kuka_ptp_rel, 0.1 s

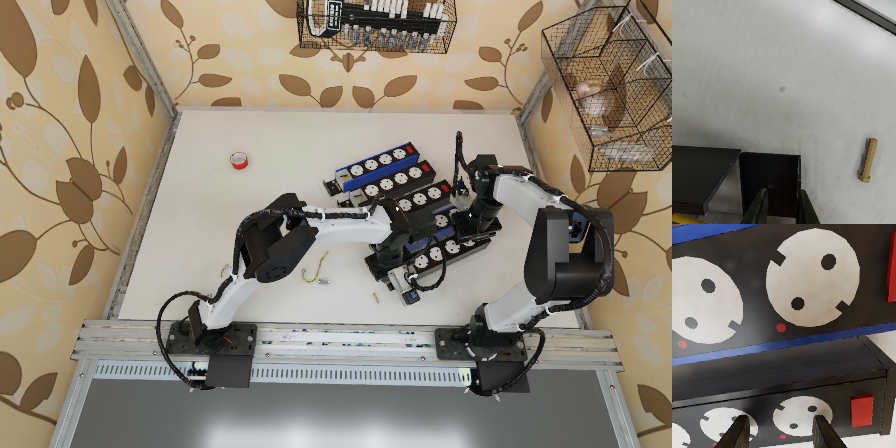R joints 1 90 55 -56 0 -12, 251 -298 58, -2 0 -100, 24 -97 -1, 40. L joints -66 128 98 -56 10 88, 155 -108 23, -14 -12 -98, -44 90 -5, 20. Camera -184 17 884, 50 1 -87, 2 -100 0

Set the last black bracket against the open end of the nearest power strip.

R: GRIP(39.6)
L: PTP_REL {A1 0.00, A2 0.06, A3 0.16, A4 -1.25, A5 0.04, A6 0.00}
L: GRIP(21.0)
